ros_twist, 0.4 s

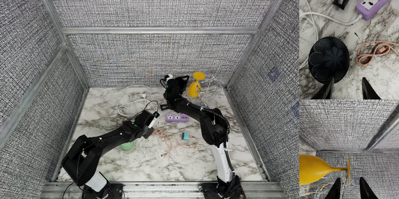R 563 -166 262, 73 -68 2, -1 1 100, 31. L 319 83 100, 54 -19 -82, -65 -72 -26, 45. Camera -122 64 893, 64 0 -77, 0 -100 0

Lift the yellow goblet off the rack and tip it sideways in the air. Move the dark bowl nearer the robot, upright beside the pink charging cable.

right_twist: {linear: {x: 0.001, y: 0.001, z: 0.000}, angular: {x: 0.00, y: 0.00, z: 0.00}}
right_gripper: {position: 0.030}
left_twist: {linear: {x: 0.001, y: 0.000, z: 0.000}, angular: {x: 0.00, y: 0.00, z: 0.00}}
left_gripper: {position: 0.044}
